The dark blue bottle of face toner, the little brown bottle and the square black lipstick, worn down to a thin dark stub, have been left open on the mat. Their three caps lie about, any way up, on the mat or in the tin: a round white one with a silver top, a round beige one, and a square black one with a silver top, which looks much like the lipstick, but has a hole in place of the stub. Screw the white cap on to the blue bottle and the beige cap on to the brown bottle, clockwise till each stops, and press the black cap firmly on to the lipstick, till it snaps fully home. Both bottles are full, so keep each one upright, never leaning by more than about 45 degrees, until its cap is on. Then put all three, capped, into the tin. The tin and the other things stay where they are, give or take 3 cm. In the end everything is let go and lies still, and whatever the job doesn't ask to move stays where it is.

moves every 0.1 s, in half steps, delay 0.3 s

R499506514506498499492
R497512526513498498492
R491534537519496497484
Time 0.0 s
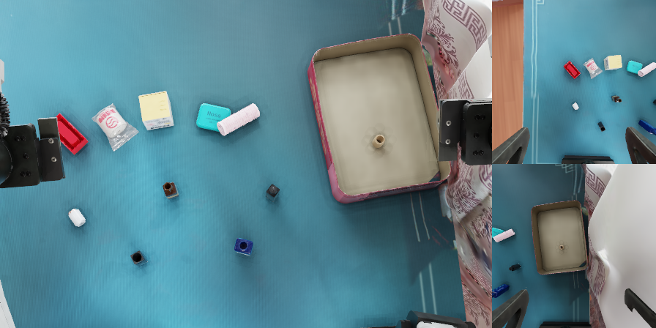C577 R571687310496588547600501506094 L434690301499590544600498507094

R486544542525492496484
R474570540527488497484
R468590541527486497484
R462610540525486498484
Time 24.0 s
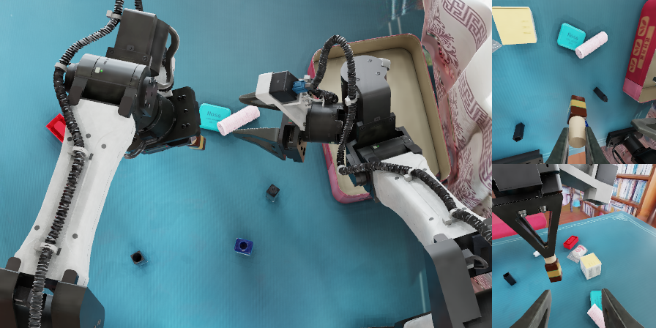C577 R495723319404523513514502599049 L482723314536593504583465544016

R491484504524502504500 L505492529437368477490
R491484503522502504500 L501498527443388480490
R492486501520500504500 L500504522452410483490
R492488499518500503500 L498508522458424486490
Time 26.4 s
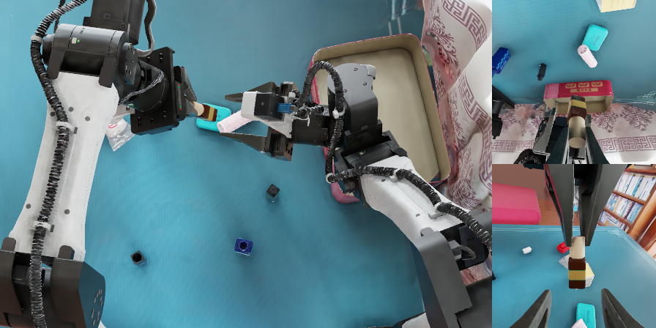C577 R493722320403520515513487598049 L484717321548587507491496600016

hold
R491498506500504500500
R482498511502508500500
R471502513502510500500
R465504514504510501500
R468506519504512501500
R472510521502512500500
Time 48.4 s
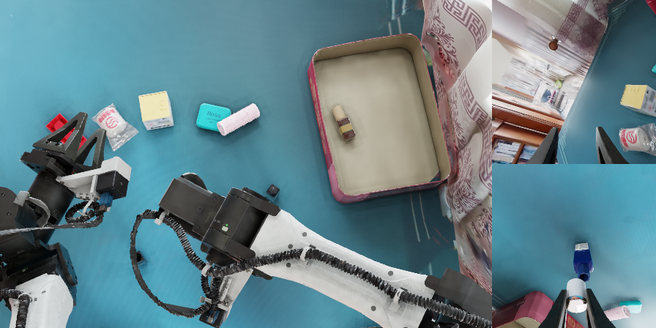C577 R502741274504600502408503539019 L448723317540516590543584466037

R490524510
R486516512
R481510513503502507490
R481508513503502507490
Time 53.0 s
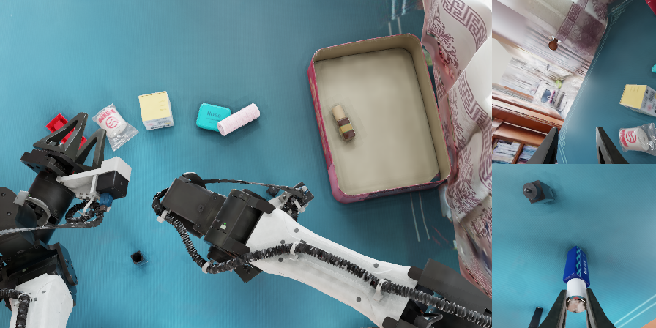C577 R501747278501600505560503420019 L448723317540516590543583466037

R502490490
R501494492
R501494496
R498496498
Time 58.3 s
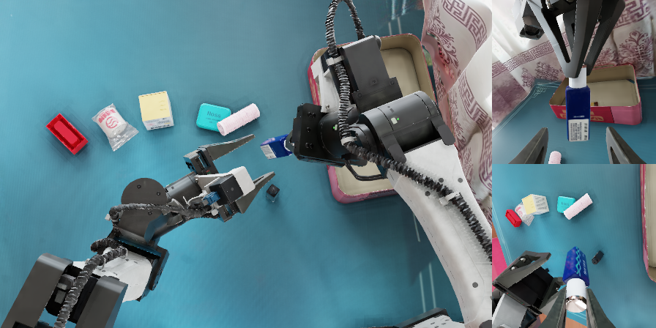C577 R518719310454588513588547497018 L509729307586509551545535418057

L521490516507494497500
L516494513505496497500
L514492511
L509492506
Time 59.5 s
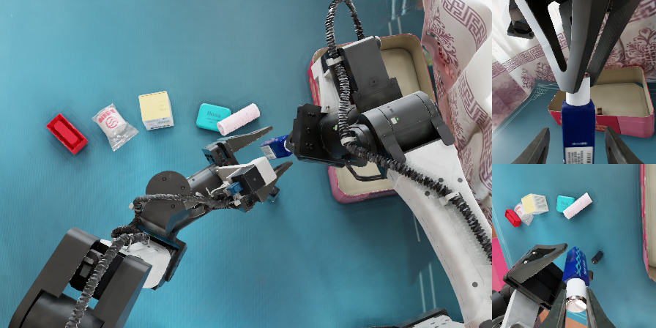C577 R518719310454588512588547497018 L515730311584508553547536419047

L500498500500500500484
L500500500500500500484
L498502500500500500484
L498500500500500500492
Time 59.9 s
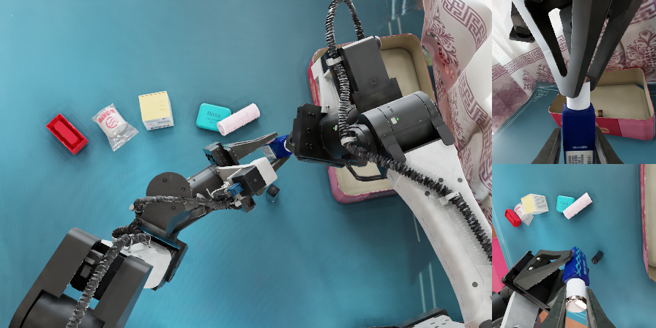C577 R518719310454588513588547497018 L515729311585506553548536420027

L498500500500500500492
R500500498481534505490 L500500500500500500492
R502500500464568510490
R502502498447602515490
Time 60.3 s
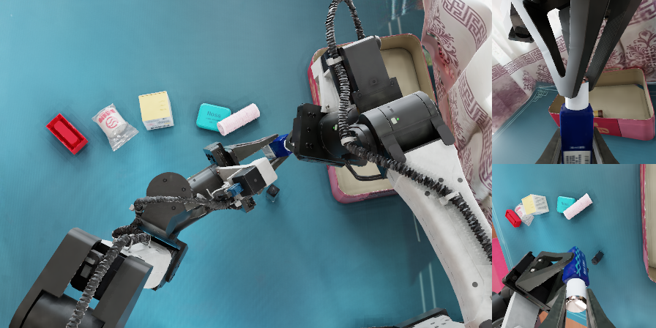C577 R518719310454588513588547497018 L515729311585506553548536420026

R502502498436622517490
R503502496436628517490
R501500496434634519490
R501498496442620516490 L497496504
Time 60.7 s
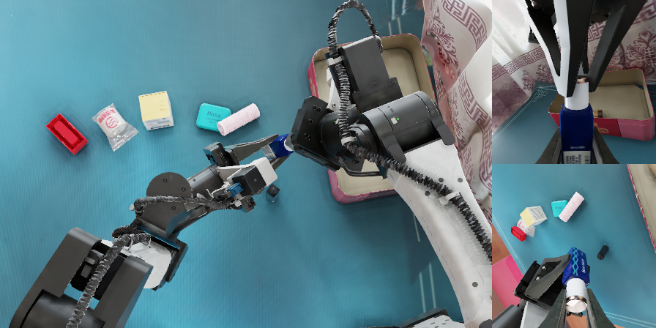C577 R518719310454588513579547460019 L515729310585507552547534419027

R500496498451602514490 L497496504
R500498500464578508490 L495496505504496501490
R500496500473562505490 L495496505504496501490
R500496500481544503490 L497496504
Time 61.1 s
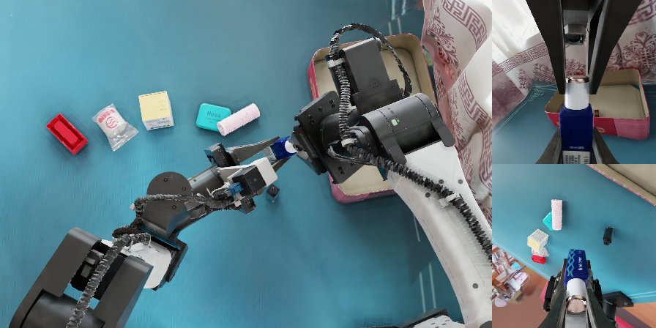C577 R519720309455588513540533414019 L516729310585507551546534418026

R500496500487530502490 L497496504
R500496500492522501490 L497496504
R500496500494518501490 L497496504
R500496500494516499490 L497496504
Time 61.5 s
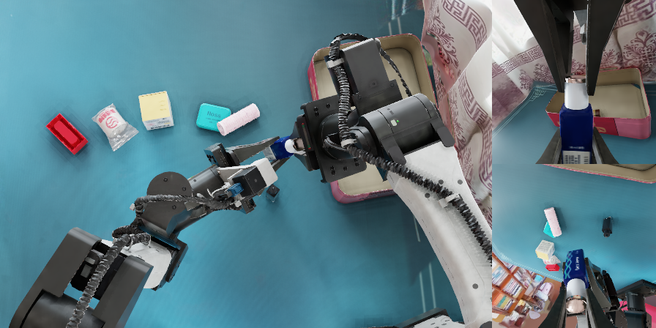C577 R519720309455588513526527407018 L515729310585507552546535419026

R500496500496516499490 L497496504
R500496500496514499490 L497496504
R500496500496512499490 L498496502
R500496500498508502490 L498496502
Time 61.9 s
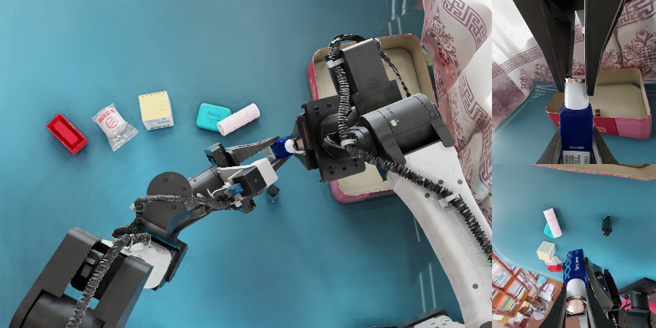C577 R519720309456589513523526406018 L515729310585507552547535419026

L498496502
hold
hold
hold
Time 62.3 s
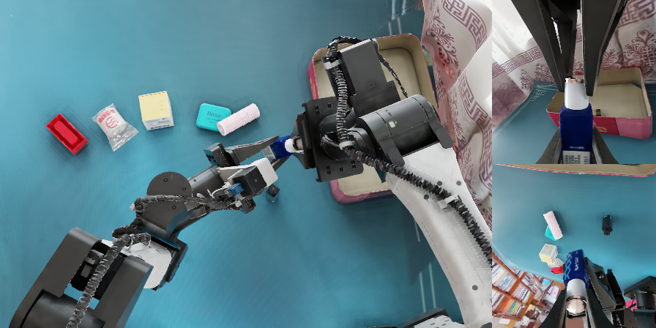C577 R519720309456589514518524405018 L515729310585507552547536419026

hold
L500500500500500500522
L500500500500500500522
L503502496498502500515
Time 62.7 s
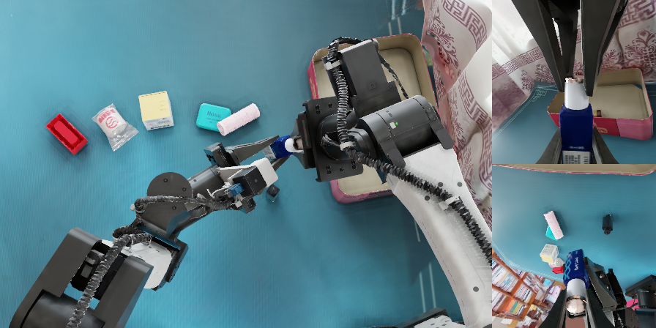C577 R519720309456589515517524404018 L515729311584507553548536420029

R500498500504492499490 L508510487495510503500
R500500500504490499490 L509512485493510503500
R500500500504492499490 L509512485493510503500
R507488497502492498490 L497512481493510503500
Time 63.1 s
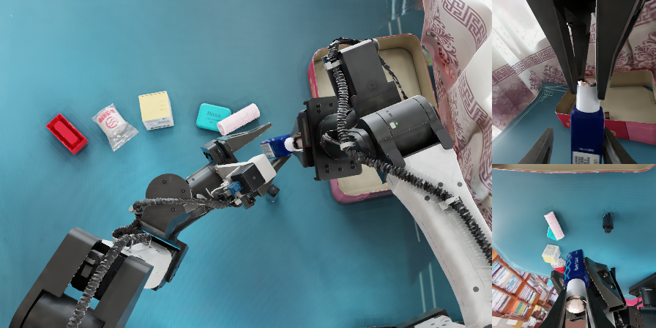C577 R519720309456589515514523404018 L514727312582504557551537423047

R513478496 L486512475493508503500
R553468497493508481490 L459518458489506506505
R591460502486522463490 L432526447482502511505
R630488521484536444490 L417574420455506524500
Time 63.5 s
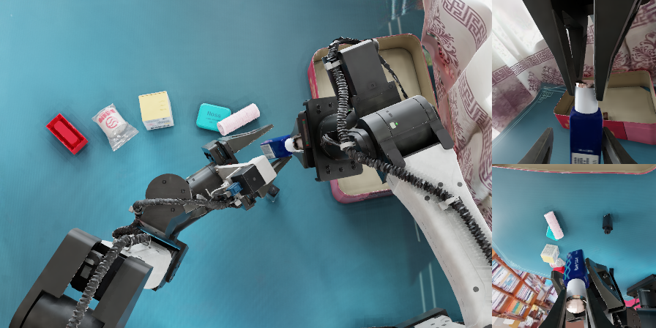C577 R520720308457589514518523404018 L514727311584504555550538422047

R652532534478546431490 L415622397426510538500
R631598515471538436490 L424628391422514539500
R602632498471530448490 L428620390427514536500
R568632484476518465490 L429606388433514533500
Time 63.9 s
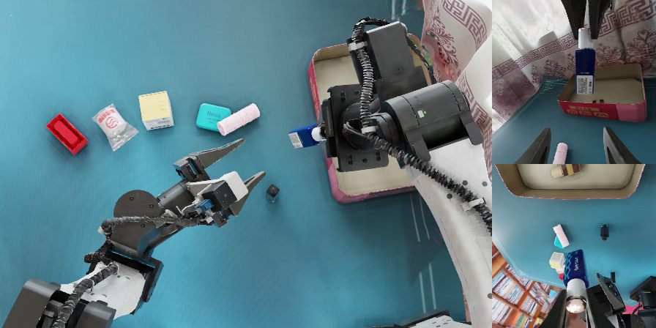C577 R536715313478596516506518402018 L500729302581517556549533419051

R548620492484514475490 L431592384440514528500
R533592510495512483490 L438576383446516527500
R523572518500510488490 L443554388453518524500
R519562520500508490490 L442534392457520523500
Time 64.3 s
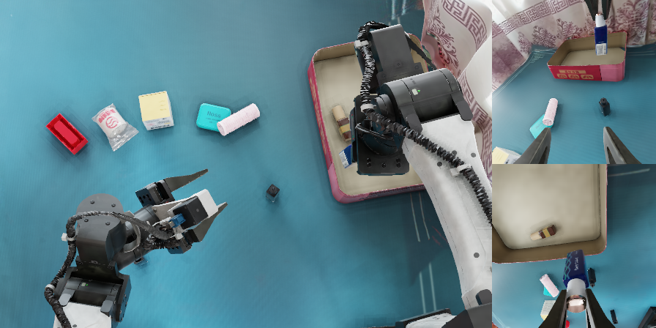C577 R545732308495600503501503400018 L486738291575540552546525415051

R517558517500508490490 L443526388460520521500
R516560511497508491490 L434526393456516520500
R517560507497506491490 L427522397452510518500
R518556503496506491490 L423522411449500511500
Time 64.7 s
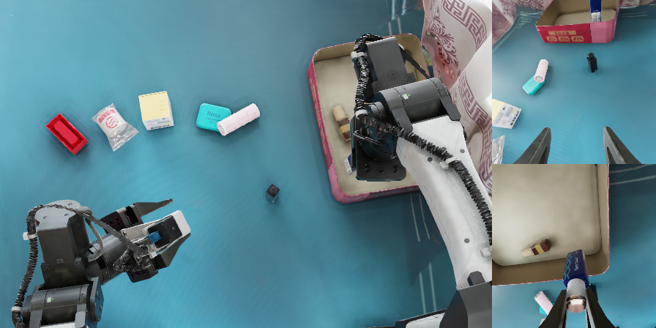C577 R546738309496600504500504400018 L473741284567557548544523413051

R516552501496506491490 L423518419452494508500
R516540501496506491490 L454520431459496503500
R516532501496506491490 L482524440464500498500
R516526503496506491490 L517522452473506491500
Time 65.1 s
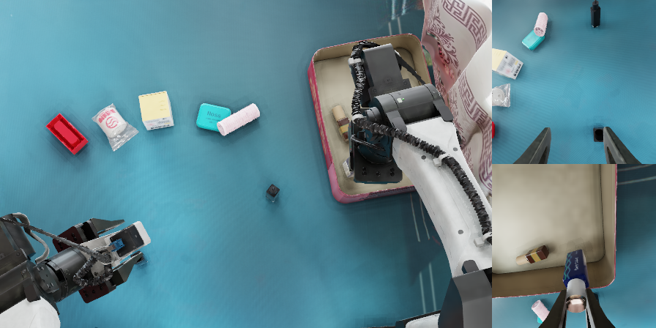C577 R546743309496600504500504400018 L455745277554573542549514414051

R516526501496506491490 L533518461476506486500
R516526501494506491490 L537512466481504482500
R516526499494506491490 L536508468481502480500
R514522499495506493490 L532504471483502483500
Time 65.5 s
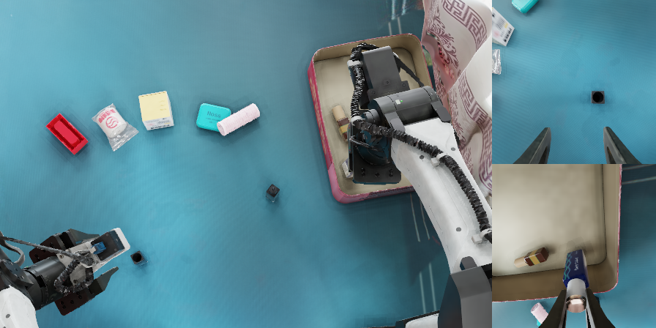C577 R547744309497600504500504400018 L450749273549579536549510413051

R511512498497504495490 L531502473483502483500
R509508497499502496540 L531502475483502483500
R509508497499502496540 L531502475485502481500
R505506497498500498528 L529502475485500483500
